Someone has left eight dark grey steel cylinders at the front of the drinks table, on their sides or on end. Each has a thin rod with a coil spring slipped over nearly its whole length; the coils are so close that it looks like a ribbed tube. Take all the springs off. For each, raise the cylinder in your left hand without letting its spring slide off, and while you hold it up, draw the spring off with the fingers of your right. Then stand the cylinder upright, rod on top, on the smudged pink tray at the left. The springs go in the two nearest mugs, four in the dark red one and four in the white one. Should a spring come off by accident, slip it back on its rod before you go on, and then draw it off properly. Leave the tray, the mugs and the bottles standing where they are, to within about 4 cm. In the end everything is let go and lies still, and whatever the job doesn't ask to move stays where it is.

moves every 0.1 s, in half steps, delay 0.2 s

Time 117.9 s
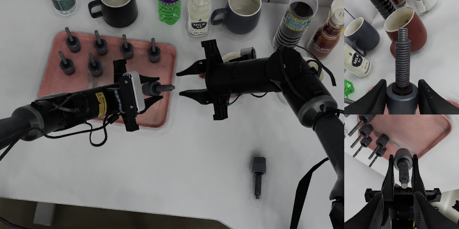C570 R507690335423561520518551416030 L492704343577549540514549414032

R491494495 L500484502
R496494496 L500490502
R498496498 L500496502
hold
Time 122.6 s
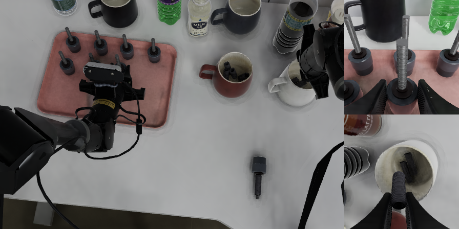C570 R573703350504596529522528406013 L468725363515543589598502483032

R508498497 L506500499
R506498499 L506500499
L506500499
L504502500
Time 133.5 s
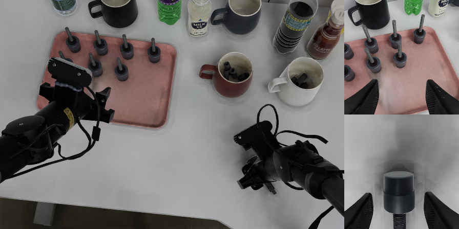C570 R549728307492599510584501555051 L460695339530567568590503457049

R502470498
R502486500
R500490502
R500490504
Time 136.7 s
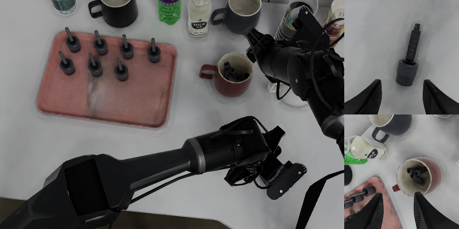C570 R545685350478582552572550452030 L548718303528596500420523445043

L504530500494512501500
L504510500496506498500
L504496500
L504490502
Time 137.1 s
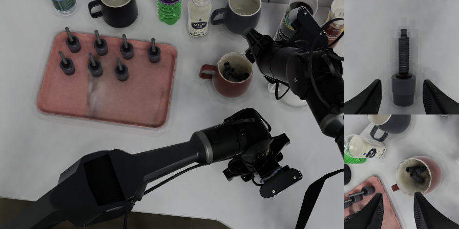C570 R545686350477582552571550451030 L548725303525597493413519455043

L502492504
L502492504
L502492504
L502494502
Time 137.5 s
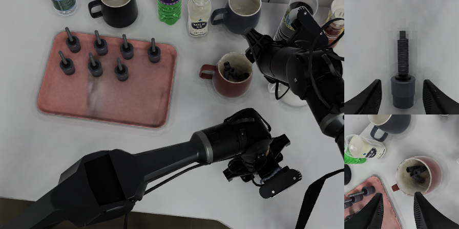C570 R545686350477582552571550451030 L548724303526596492413520455043

L502496500
hold
hold
hold
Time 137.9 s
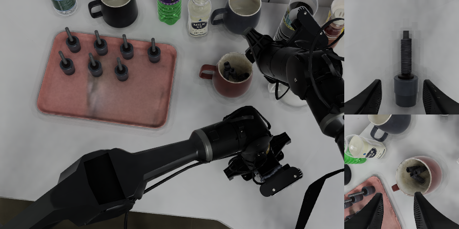C570 R545686350477582552571550451030 L549724304527596492413521455043

hold
L500512500506498503500
L502524502513496509500
L502536500519494512500
L502544498524492515500
L504542498522492514500
L506536499521492510500
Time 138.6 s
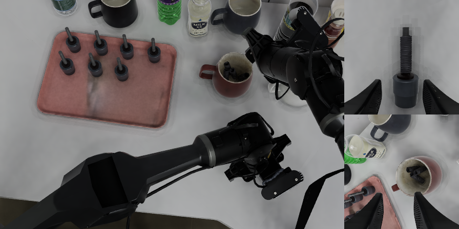C570 R545686350477582552572550451030 L548728304522598500413519454043

L504522502515496506475
L504512502508498503475
L504506502504500500487
L502506502502500500487
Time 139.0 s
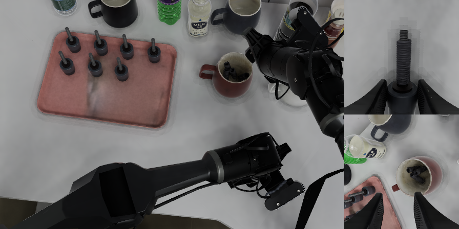C570 R545686350477582552572550452030 L549732303517598508413519454031

L500506500502500502487
L500506500
L500506500
L500484500506496497490
L500462502509494495490
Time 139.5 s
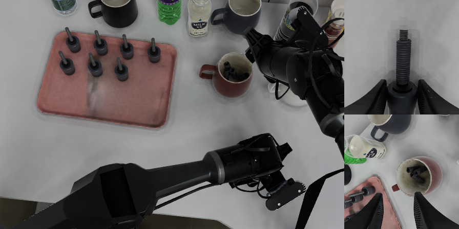C570 R545686350477582552572550452030 L549732303517598509414519454031

L489444511518486484490
L480428520527478471490
L464414540529472454490
L454410554528470444490
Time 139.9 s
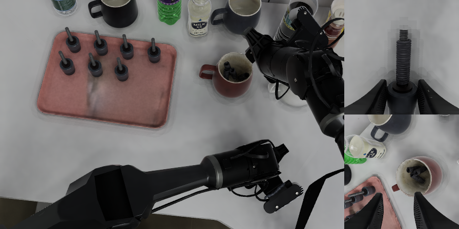C570 R545686350477582552572550452030 L545729304518597518417525449031

R483498492495502511500 L426414573517468436490
R466498484490504519500 L406420589508466431490
R435492463482504538500 L389424599496464426490
R409488444472504552500 L381426602487462423490
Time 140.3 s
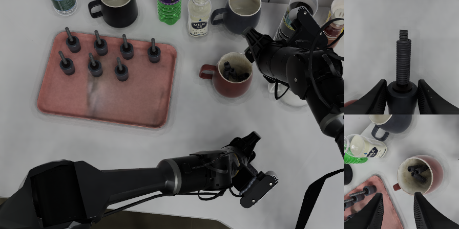C570 R543685350474582552569553450030 L532719313539586534438552441031

R391480430465504562500 L380428598481464420490
R380474421461500567500 L380428594479462418490
R381478425457500567500 L392428581477468420490
R385490431453498566500 L402428574475472424490
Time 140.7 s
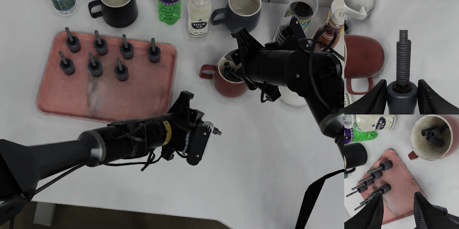C570 R529684343451577541547563439030 L508712331561569539478561424031

R401512447448500558500 L432434554479482438490
R411534462445500551500 L454440535484492449490
R433546477457498533500 L481452514492498469490
R446544486472498521500 L496464502498502480490
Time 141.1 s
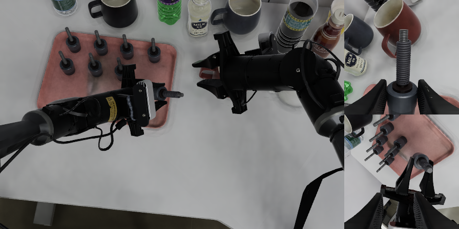C570 R513684336428564527523559423030 L492706342574553541511552415031

R464526486485496510500 L504472498503502488490
R478512484493494505500 L504474498503502492490
R486504483494496503500 L504476500503500492490
R490502485496496502500 L502476500503500492490
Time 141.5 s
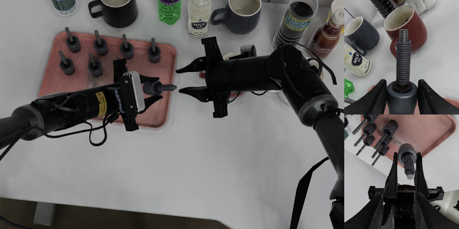C570 R507689336423560521518552417030 L491705343577550540513549414031

R490502487 L502478500503500494490
R490504485496496502500 L502482502
R492504487 L500490502
R495504489 L500496502
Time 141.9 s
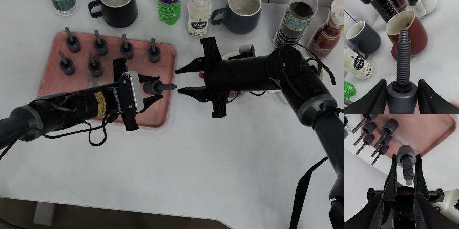C570 R507689336423560521518552417030 L492703342578547540514550415031

R497504490
R499502494
R500500496
hold
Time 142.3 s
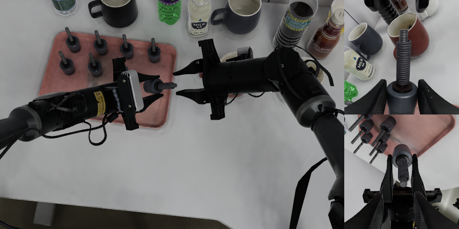C570 R506690335422560520518551416030 L492702343579547541515550415031

hold
hold
R486518504
R471536509500500502500
R461550514
